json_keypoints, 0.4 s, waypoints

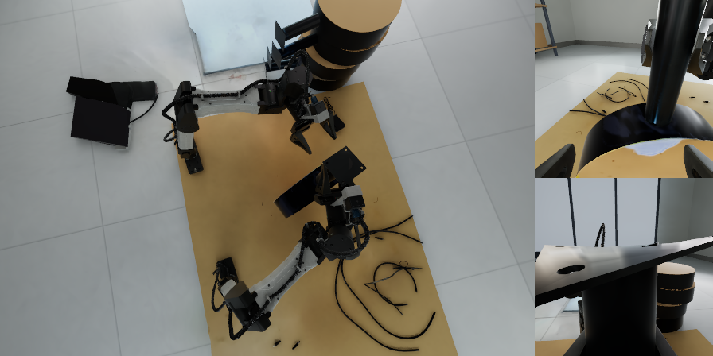R 458 -12 418, 19 96 22, 98 -20 0, 40. L 483 73 345, 21 -98 -5, -98 -21 2, 87. Camera 266 -46 894, 5 13 -99, 94 -34 0
{"right": {"points": [434.8, -127.1, 391.8, 428.9, -6.4, 417.9, 487.3, -18.3, 418.2]}, "left": {"points": [458.0, 190.2, 351.9, 430.7, 61.8, 346.4, 535.2, 84.1, 344.6]}}

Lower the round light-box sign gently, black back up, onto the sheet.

{"right": {"points": [418.0, -69.0, 395.9, 429.8, 50.6, 403.7, 449.4, 46.9, 405.2]}, "left": {"points": [478.2, 232.0, 356.4, 441.3, 104.6, 351.6, 553.4, 122.8, 349.9]}}
